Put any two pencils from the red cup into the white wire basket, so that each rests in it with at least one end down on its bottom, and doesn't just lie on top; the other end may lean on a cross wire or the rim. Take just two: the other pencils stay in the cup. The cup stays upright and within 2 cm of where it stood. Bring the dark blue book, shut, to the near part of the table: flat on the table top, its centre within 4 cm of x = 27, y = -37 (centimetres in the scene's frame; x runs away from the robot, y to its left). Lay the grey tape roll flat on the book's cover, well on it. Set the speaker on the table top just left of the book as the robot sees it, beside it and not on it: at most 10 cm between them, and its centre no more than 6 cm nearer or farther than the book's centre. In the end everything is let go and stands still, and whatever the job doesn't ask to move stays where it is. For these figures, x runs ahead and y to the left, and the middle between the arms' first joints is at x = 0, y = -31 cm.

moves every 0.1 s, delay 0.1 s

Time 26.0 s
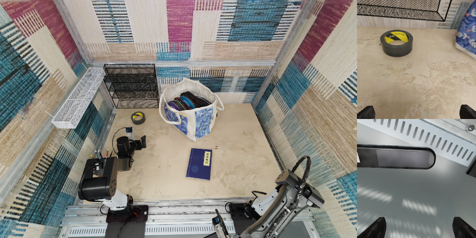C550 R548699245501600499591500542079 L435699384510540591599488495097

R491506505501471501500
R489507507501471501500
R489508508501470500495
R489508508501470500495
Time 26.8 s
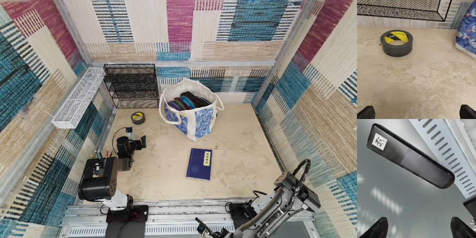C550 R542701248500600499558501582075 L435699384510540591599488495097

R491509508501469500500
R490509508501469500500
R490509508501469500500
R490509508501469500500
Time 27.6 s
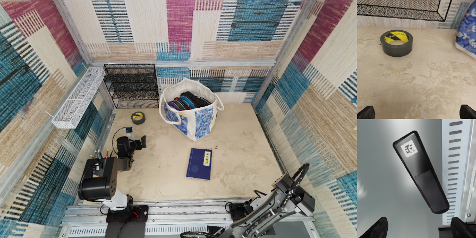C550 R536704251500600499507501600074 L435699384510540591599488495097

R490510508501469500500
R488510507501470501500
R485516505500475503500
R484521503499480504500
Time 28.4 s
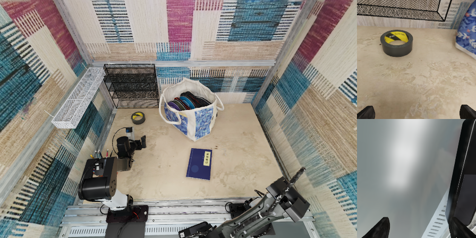C550 R530712252498600498467501595070 L435699384510540591599488495097

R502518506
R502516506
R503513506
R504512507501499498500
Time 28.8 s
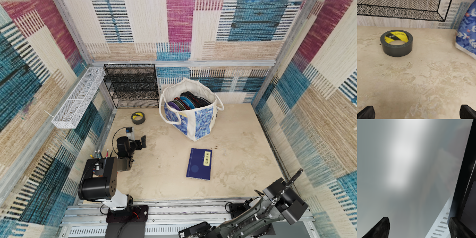C550 R530716252499600499466501594070 L435699384510540591599488495097

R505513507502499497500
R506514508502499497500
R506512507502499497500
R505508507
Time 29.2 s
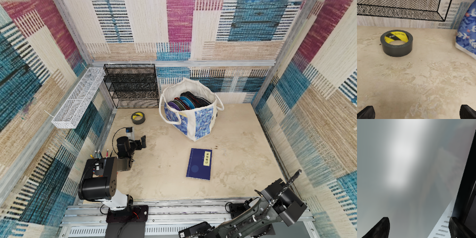C550 R530718253500600499466501594070 L435699384510540591599488495097

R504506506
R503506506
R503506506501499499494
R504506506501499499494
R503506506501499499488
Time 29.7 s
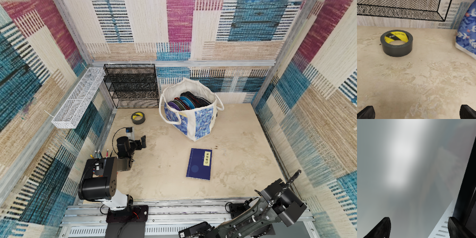C550 R531718253500600500466501594067 L435699384510540591599488495097

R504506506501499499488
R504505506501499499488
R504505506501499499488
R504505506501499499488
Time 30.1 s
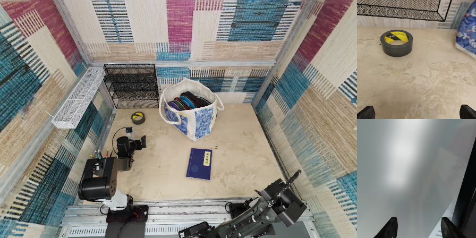C550 R531718253500600500466500594050 L435699384510540591599488495097

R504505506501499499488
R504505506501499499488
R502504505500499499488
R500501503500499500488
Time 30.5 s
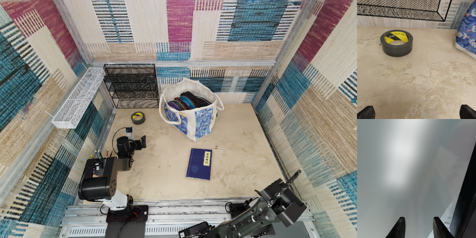C550 R532719254501600500466500594031 L435699384510540591599488495097

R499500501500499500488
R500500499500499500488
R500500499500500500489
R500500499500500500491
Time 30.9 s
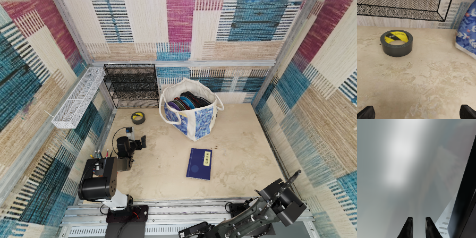C550 R531720254501600500465500594014 L435699384510540591599488495097

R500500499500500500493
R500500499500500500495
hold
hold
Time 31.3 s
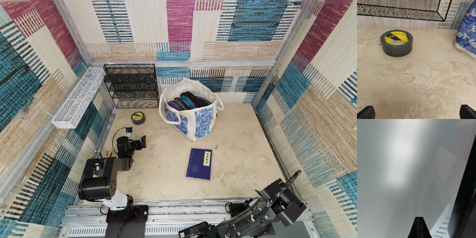C550 R531720254501600501465500594000 L435699384510540591599488495097

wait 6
R505494504501500497506
R510488507502500494506
R499474508502499496516
R485462508500499499515
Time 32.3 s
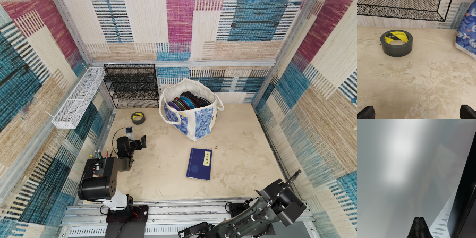C550 R532719255504600502465500594004 L435699384510540591599488495097

R470464510499500501527
R469474513499501500520
R475486514500500498511
R489496510501499496500
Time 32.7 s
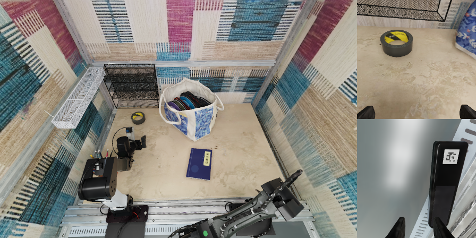C550 R521708257500600500468500595034 L435699384510540591599488495097

R491497508501499497515
R490496507500499498515
R486495507500500499508
R487495507
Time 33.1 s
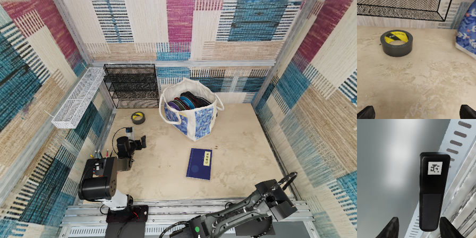C550 R517708260501600500469500595049 L435699384510540591599488495097

R490496505500500499500
R493497504
R493497504500501498505
R493497504500501499505
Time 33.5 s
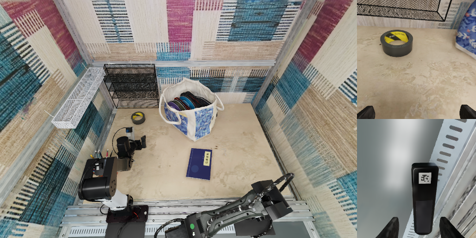C550 R513707261501600500470500595050 L435699384510540591599488495097

R492497504
R494497504
R496498503
R499498503
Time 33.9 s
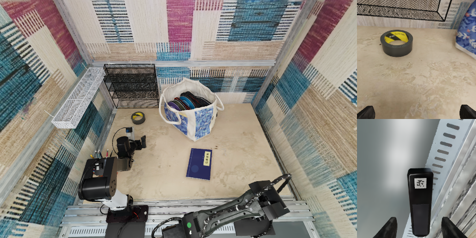C550 R511707262501600500471500596053 L435699384510540591599488495097

R500498503
R500498502
R500498502
R500498502
R500498502
R500498502
R500498502
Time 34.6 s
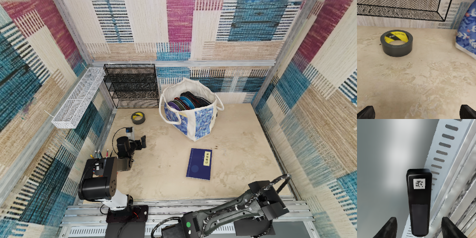C550 R511707262501600500470500596053 L435699384510540591599488495097

hold
hold
hold
hold
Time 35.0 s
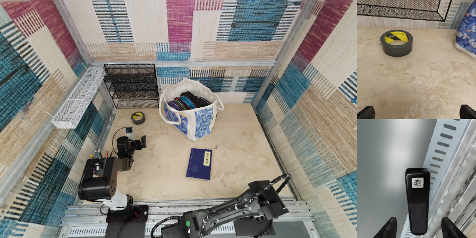C550 R511706262501600500470500595053 L435699384510540591599488495097

hold
R500504499499500502500
R499508499498500505500
R506517501498500505506
R512521503498500504506
R512516503498500505500
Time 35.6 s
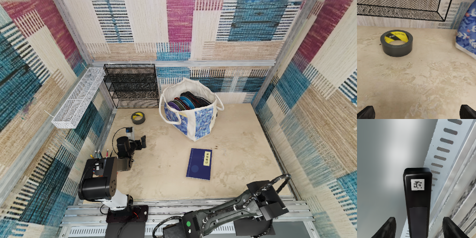C550 R513711263502600501470500595057 L435699384510540591599488495097

R504507501498500506500
R500505499498500506500
R499506499499500505500
R502507500499500503500
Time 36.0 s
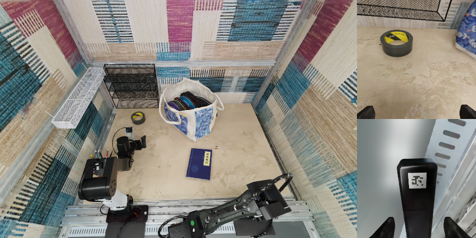C550 R516716264502600501470500595058 L435699384510540591599488495097

R502507500
R502507499
R502506500
R503506500500500501500
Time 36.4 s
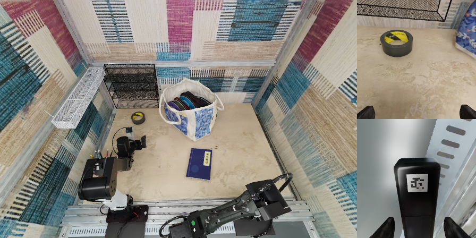C550 R517718264502600500470500595058 L435699384510540591599488495097

R504506500
R504506500500500500500
R505505500
R503504499
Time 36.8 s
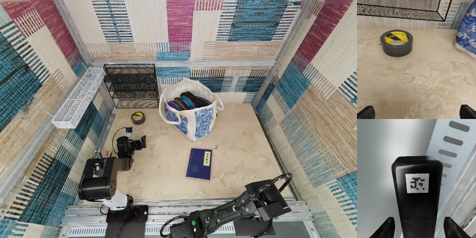C550 R518719265502600500470500595058 L435699384510540591599488495097

R503504499
R503504499
R503504499499500500494
R503504499499500500494
R503503500500500500488
R502502500500500500488
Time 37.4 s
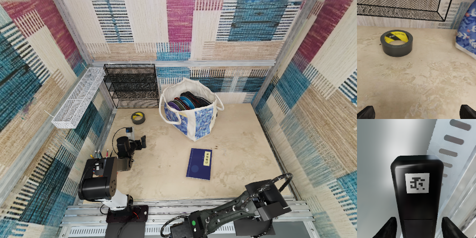C550 R518719265502600501470500595052 L435699384510540591599488495097

R502502500500500500488
R502502500500500500488
R502502500500500500488
R502502500500500500488
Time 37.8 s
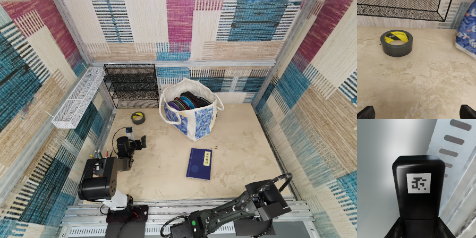C550 R518719265502600500470500595036 L435699384510540591599488495097

R502502500500500500494
R502502500500500500494
R503502500500500500494
R503502500500500500504
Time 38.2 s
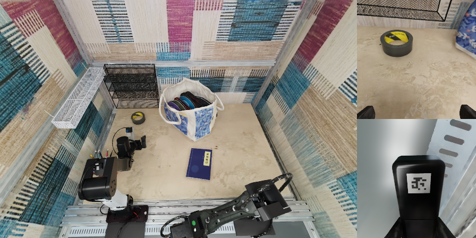C550 R518719265502600500470500595036 L435699384510540591599488495097

R503502500
R503502500
R504502500
R504502500
R504502500
R503502500
R510496503501496496500
R517489506502491493500
R514471509501484493500
R511454513500478494500
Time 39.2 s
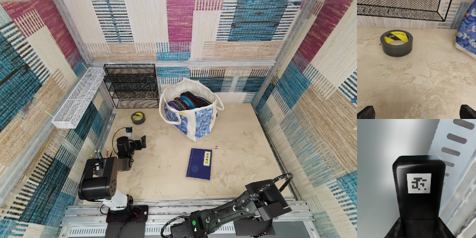C550 R519719265503600501466500594036 L435699384510540591599488495097

R497444521499476499500
R485441527498476504500
R484454534498477504500
R487467538499478502500
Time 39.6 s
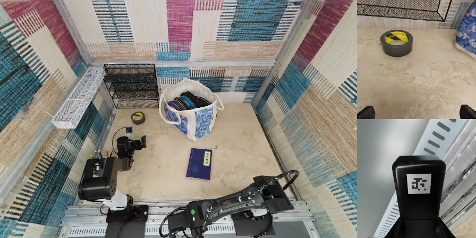C550 R516707272504600501449501586036 L435699384510540591599488495097

R493478528500482500500
R492482529500482500500
R490484531500482500500
R490488528500485499500
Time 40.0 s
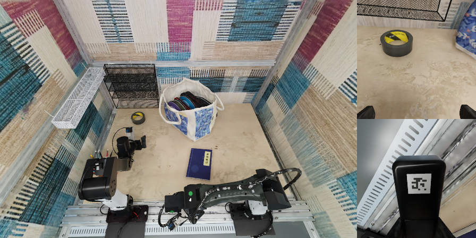C550 R512701282502600501436501577036 L435699384510540591599488495097

R489489533500486499500
R488490533499484500500
R490490530499485500500
R490491534499485500500
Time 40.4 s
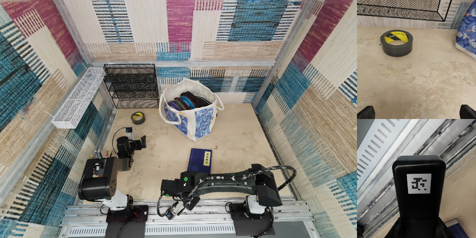C550 R509700294502600501428501570036 L435699384510540591599488495097

R489492534499483500500
R490493531499484500500
R490495534499484500500
R491496535499483500500
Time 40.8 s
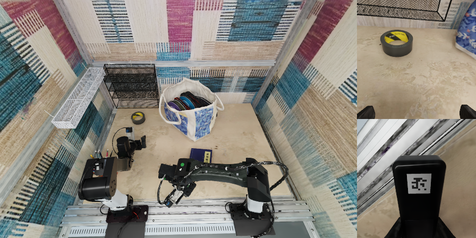C550 R505700305502600501420501560036 L435699384510540591599488495097

R491496533499484500500
R492498535499484500500
R493499536499484499500
R493500534499484499500
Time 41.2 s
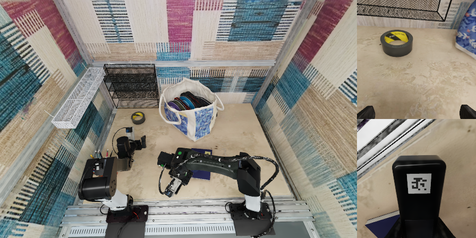C550 R502701317502600501413501550036 L435699384510540591599488495097

R494502537499484499500
R495502537499484499500
R495502535499485499500
R492505534500489500500
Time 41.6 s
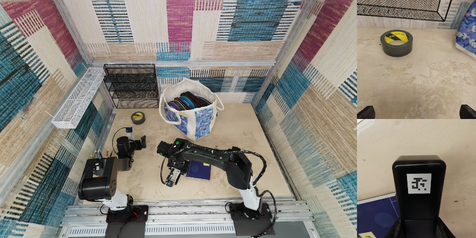C550 R500704330502600501408501538036 L435699384510540591599488495097

R491508532500492501500
R489510529501494502500
R490508525501496503500
R492509519501497502500
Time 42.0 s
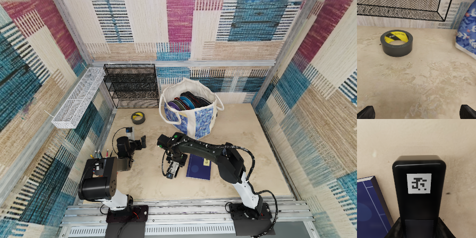C550 R498708340501600501405501532036 L435699384510540591599488495097

R493508513
R495509509500499501500
R496508508
R497506507
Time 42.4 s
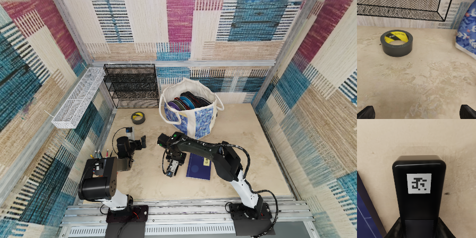C550 R497713344501600501405501531036 L435699384510540591599488495097

R498506507500501500500
R499505505
R501506503499501499500
R502505502
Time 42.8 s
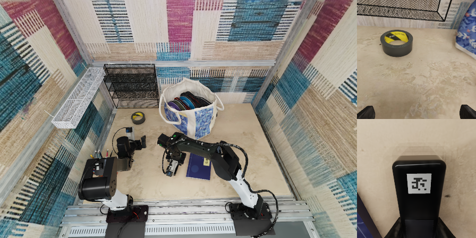C550 R496715345501600501405501531036 L435699384510540591599488495097

R503504501
R503504500
R503502500
hold
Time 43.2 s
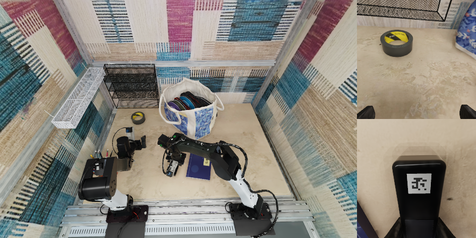C550 R497717345501600501405501531036 L435699384510540591599488495097

R502499501
R502499501499500499533
R502499501499500499533
R502499500499500499520
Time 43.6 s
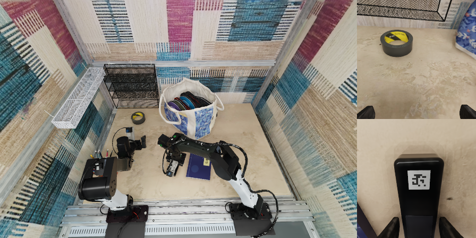C550 R497717345501600501405500531057 L435699384510540591599488495097

hold
hold
hold
hold
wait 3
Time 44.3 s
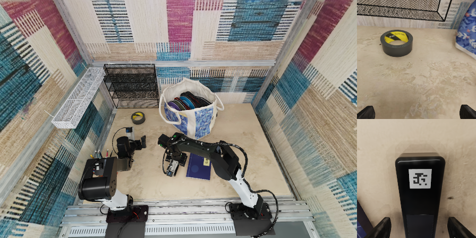C550 R497717345501600501405501532067 L435699384510540591599488495097

hold
hold
hold
hold
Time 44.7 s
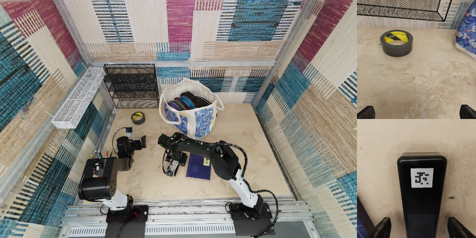C550 R497717345502600501405502531067 L435699384510540591599488495097

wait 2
R505492496498500498500 L497505500496495497500
R511485492496500495500 L494510500493491493500
R510471495498502498500 L492511503490487490500
R507462499500505501500 L492508507490485488500
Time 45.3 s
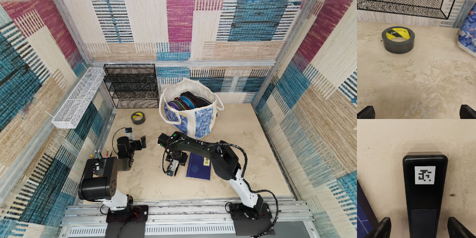C550 R498714345504600499405504531067 L434701383508543590599484499097

R504461502502505503500 L493506508491486489500
R516462502503510504500 L493508508490485489492
R530465501503513505500 L494510508489484489492
R536470499502514504500 L495510508489486490495
